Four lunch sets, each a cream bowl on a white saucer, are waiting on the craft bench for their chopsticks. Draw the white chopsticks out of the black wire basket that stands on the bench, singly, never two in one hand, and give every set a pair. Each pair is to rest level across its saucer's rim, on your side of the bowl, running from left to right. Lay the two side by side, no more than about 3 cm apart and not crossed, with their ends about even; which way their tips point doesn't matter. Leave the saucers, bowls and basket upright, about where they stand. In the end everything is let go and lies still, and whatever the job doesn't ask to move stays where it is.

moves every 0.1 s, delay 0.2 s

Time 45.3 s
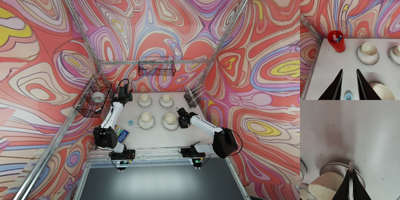C549 R576710349509598520505520402007 L446656394497562579600498505030

R504509492496497498494
R505508490496498498494
R505507489496498498494
R506507488496498498494
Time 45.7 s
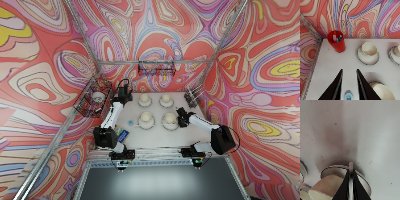C549 R575712351508598521505520402007 L446656394497562579600498505030

R506507488496498497494
R506507488496499497494
R506506488496499497494
R506506488496499497494
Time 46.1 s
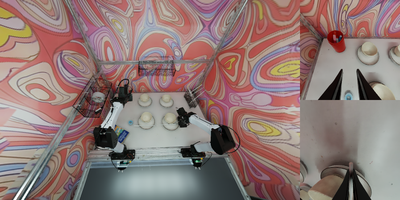C549 R575712352508597521505521402007 L446656394497562579600498505030

R506506488496499497494
R506506488496499497494
R506506488496499497494
R506505489496499497494
R505503492497499498494
R504501494
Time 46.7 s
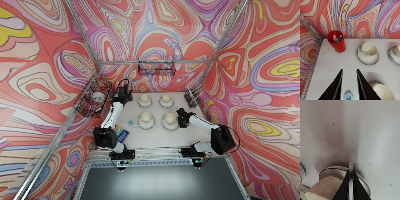C549 R576713351508598520505520402007 L446656394497562579600498505030

R503500495
R503500495
R503500495
R503500495
R503500495
R503500495
R503500495
R503500495
R503500496
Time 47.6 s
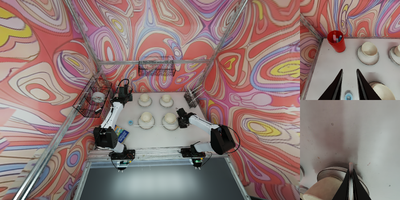C549 R576713350508598519506519402007 L446656394497562579600498505030

R502499497
hold
hold
hold
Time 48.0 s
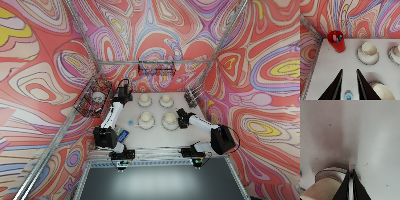C549 R577714349509598517507517402007 L446656394497562579600498505030

hold
hold
hold
hold
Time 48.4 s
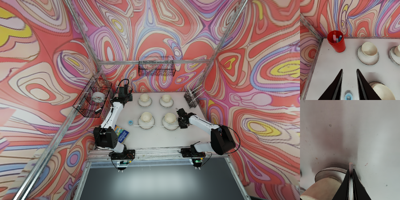C549 R577713349509598518507517402007 L446656394497562579600498505030

hold
R500500500500500500518
R500500500500500500518
R500500500500500500515
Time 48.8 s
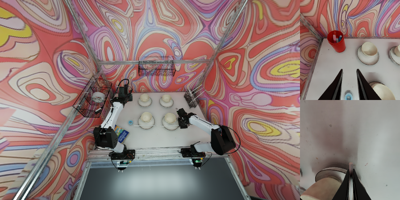C549 R577713349509598518507517402008 L446656394497562579600498505030

hold
hold
hold
R500498500
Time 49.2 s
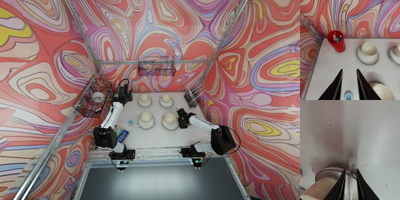C549 R577713349509598518507517402024 L446656394497562579600498505030

R500495500
R500488499
R499480498
R501466503502499499500
R503455508504499497500
R514449519507497491500
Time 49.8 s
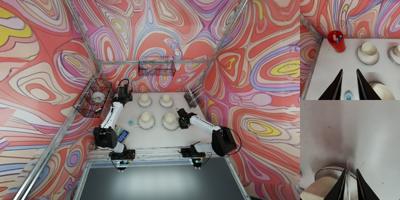C549 R577710347510598517507517402024 L446656394497562579600498505030

R524448526509495486500
R537452537511493480500
R546455546512492476500
R551461554512491472500
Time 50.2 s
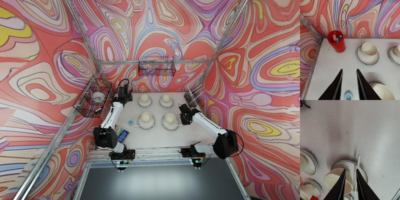C549 R582694355518594528512526404024 L446656394497562579600498505030

R553465562512490471500
R553467569513489470500
R553465575515489470500
R551461578516489470500
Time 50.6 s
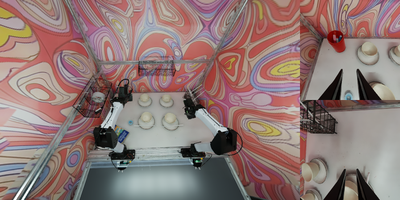C549 R599685369539584537525529408024 L446656394497562579600498505030

R550458580517489470500
R548456578516490471500
R546455576516491472500
R543456571515493474500
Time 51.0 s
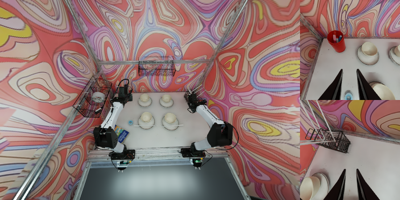C549 R614679388555568549542528414024 L446656394497562579600498505030

R541458567515494476500
R538462561514496479500
R536465556513497481500
R532470550512497485500
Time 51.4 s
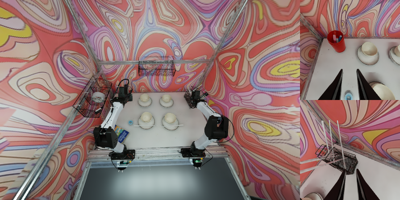C549 R627673405565551556552523418024 L446656394497562579600498505030

R529474545512498488500
R524479538511498491500
R520483535510498494500
R512485527509497496500
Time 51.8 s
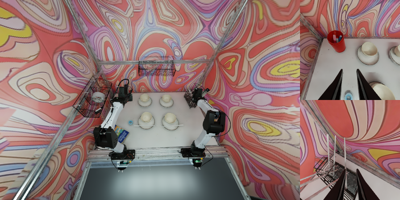C549 R637671415571541558555520419024 L446656394497562579600498505030

R505484522509497498500
R500485518509497498500
R499485517509497499500
R499486516509497499500
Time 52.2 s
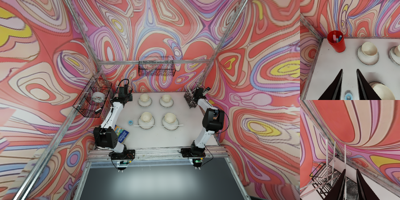C549 R640670418572538558556518419024 L446656394497562579600498505030

R499487515508497500500
R499488515508497500500
R499488515508497500500
R499488515508497500500
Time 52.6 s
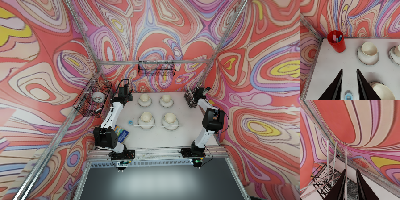C549 R640670418572537559556519420024 L446656394497562579600498505030

R499488515507498500500
R499488515508498500500
R499488515507498500500
R499489514507498500500
R499489514507498500500
R499490514507498500500
R499489514507498500500
R499490514507498500500
R499489514507498500500
R499490514507498500500
R499490514507498500500
R499490514507498500500
R499489514507498500500
R507493520507498500506
R513497525507498500506
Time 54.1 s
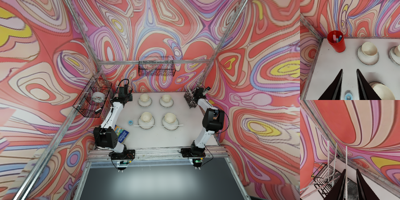C549 R640669419572537559556519420024 L446656394497562579600498505030

R513498523506498500500
R513500521505498500500
R510497520505497500500
R509494521506497499500
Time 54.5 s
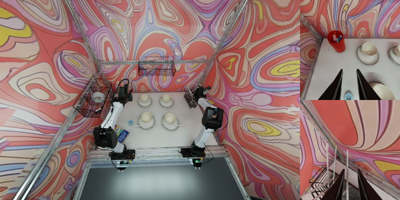C549 R644671423572537559556520420029 L446656394497562579600498505030

R509495520506498499500
R507495518506498499500
R506495517506498500500
R506494516505498500500
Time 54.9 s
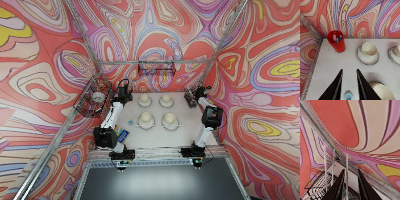C549 R647672426572536560556520420029 L446656394497562579600498505030

R507494516505498500500
R505494514505498499500
R503497512504497500500
R502497511504497500500
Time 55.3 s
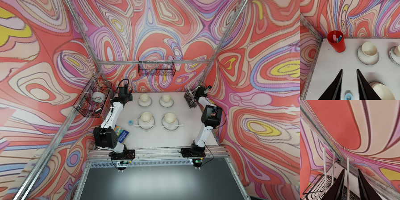C549 R649672428572536560556521420029 L446656394497562579600498505030

R502496511505498500500
R501495511505498499500
R501494511505498499500
R501493510505498499500
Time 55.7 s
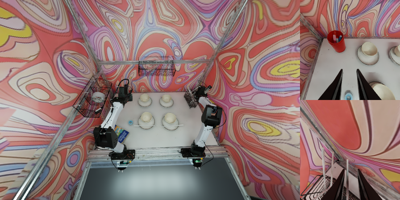C549 R650673428571536560557521420029 L446656394497562579600498505030

R501493510505498499500
R500493510505498500500
R500493510505498500500
R501493510505498500500
R501493510505498500500
R501493510505499500500
R501494510505499500500
R500494509505499500500
R500496509504499500500
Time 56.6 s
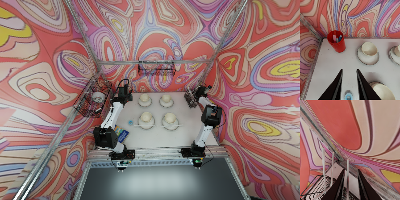C549 R650673429571536561557521421029 L446656394497562579600498505030

R500496509504499500500
R500496509504499500500
R501495508504499500500
R501495508505499500500
R500496507504499500500
R500496507504499500500
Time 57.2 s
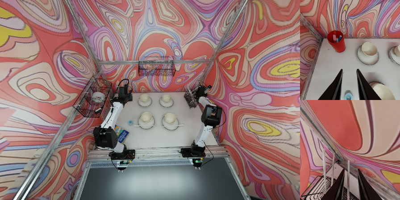C549 R650673429571536561557521421029 L446656394497562579600498505030

R500496507504499500500
R500496507504499500500
R500495507504499500500
R500495507504499500500
R500495507504499500500
R500495507504499500500
R500496506504499500500
R500496505504499500500
R499497504503499500500
R499497503
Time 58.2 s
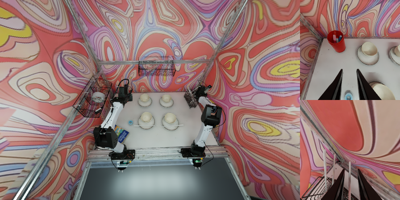C549 R650672430571535561557522421029 L446656394497562579600498505030

R500499502
R500499502
R500499502
hold
R500499502
R500499502
hold
R500500501501500500471
R500499501501500500471
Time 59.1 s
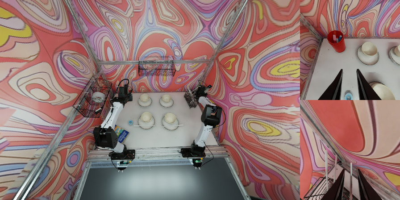C549 R650672430571534562558523422029 L446656394497562579600498505030

R500499501501500500488
hold
hold
hold
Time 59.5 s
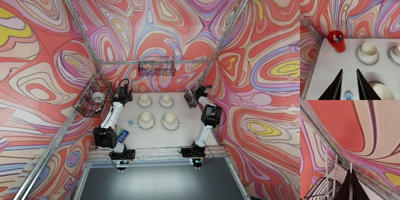C549 R650671431571534562558524422004 L446656394497562579600498505030

R500489501502499499498
R501478501503499498498
R501462501504498496498
R501448500505497494498
R499439496505497492498
R497433492505496491498
R494426487505496490498
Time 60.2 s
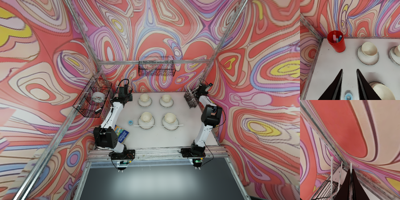C549 R650664433571529565560525424004 L446656394497562579600498505030

R492422485505496490498
R490423482505496491498
R488426481504496491498
R486432479504496492498
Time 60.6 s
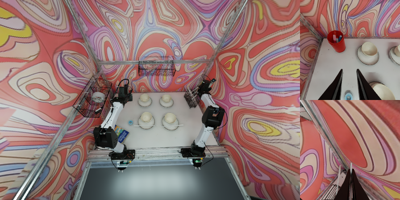C549 R649644431570518569564525428004 L446656394497562579600498505030

R483435478503496493498
R471440475505495499498
R459443473506493504498
R450466476506494514498
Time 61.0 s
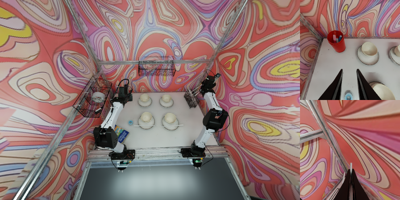C549 R647627427570510571567524430004 L446656394497562579600498505030

R449489479505495522498
R453518484502498528498
R457539486498501531498
R459551484495504532498
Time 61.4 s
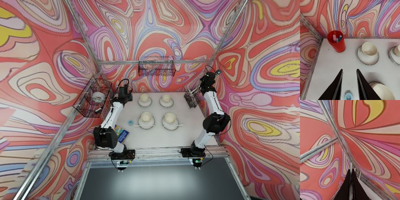C549 R631619423562515577568540438004 L446656394497562579600498505030

R458556481494507533498
R456563478491509531498
R454570477488510529498
R453577476483510526498
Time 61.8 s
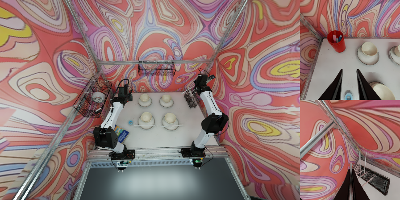C549 R617633422555536575552556435004 L446656394497562579600498505030

R453583477480509523498
R453587478478509522498
R453586477478509522497
R454583477479509522497
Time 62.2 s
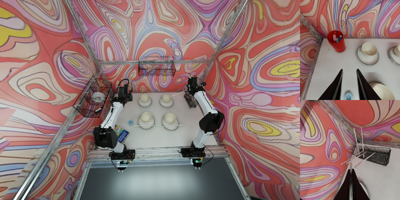C549 R602653419547558566534558426004 L446656394497562579600498505030

R455579477480509522498
R459573478481509520497
R461569479482508519498
R467564481483507516497
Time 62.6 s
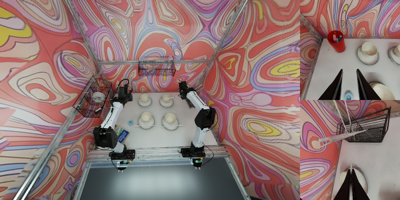C549 R588676416537577552517550415004 L446656394497562579600498505030

R471560482484506514497
R478555485486505510497
R482553487488503507497
R488546492491502504497
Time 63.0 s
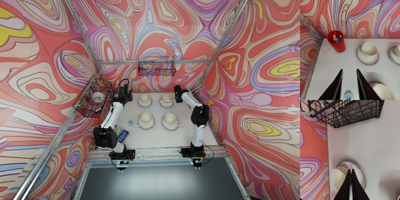C549 R578694415526588540505541409004 L446656394497562579600498505030

R493542498493501502497
R496535503495501500497
R498531505495500499497
R499522504496500499497
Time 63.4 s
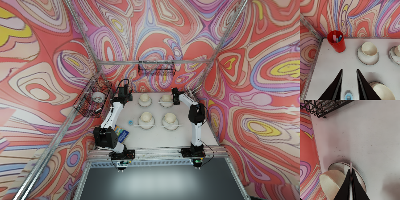C549 R576706417523590536502536407004 L446656394497562579600498505030

R500512503
R501505499
R502503497
R502504495497500499497
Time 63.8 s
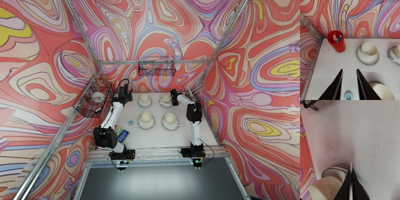C549 R575712420523591535502536407004 L446656394497562579600498505030

R503505493496500499498
R503505492496500499497
R503505492496500498497
R502505492496500498497
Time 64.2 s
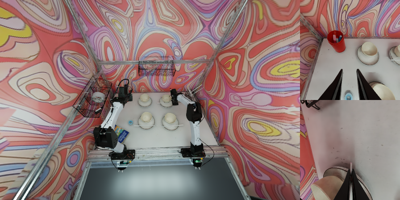C549 R574712420523591536501537407004 L446656394497562579600498505030

R502505491496500498497
R503505491496500498497
R504505491495500498497
R504506490495500498497
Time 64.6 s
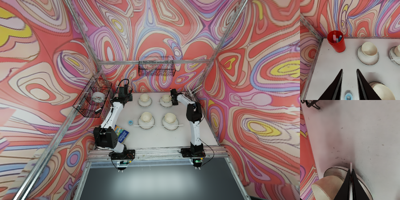C549 R574712421522590536501537407004 L446656394497562579600498505030

R504506490495500498498
R503506490495500498497
R503506490495500498497
R503505490495500498497
R503505490495500498497
R503505490495500498497
R503506490495500497497
R503507490495501496497
R504506491495501496497
R504505491496501496497
R504503491496501496497
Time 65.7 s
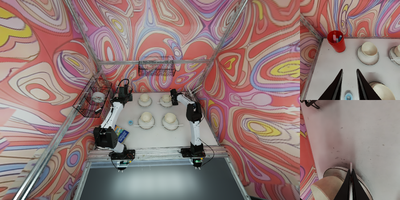C549 R574713421522591536501536407004 L446656394497562579600498505030

R504502491497501496497
R504502491497501496497
R504502491497500496497
R503502491496500496497
R503502491496500496497
R503502491497500496497
R503502491497500497497
R503502492497500497497
R503502491497501497497
R503503491497501497497
R503502492497500497497
R503502491496500497497
R503502491497500497497
R503502491497500497497
R503502491497500497497
R502503491497500496497
